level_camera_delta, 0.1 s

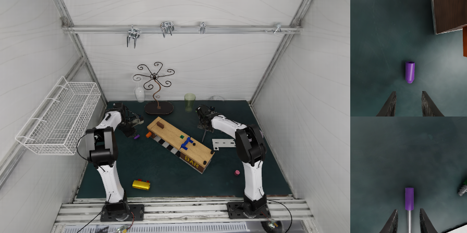R 220 829 620, 19 85 50, 93 0 -36, 29. L -260 826 552, 19 97 16, 66 -1 -75, 34. Camera 887, 1 76 65, 100 -1 0

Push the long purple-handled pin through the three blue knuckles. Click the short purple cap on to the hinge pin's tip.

R502512503499500500501 L503509502501501500501
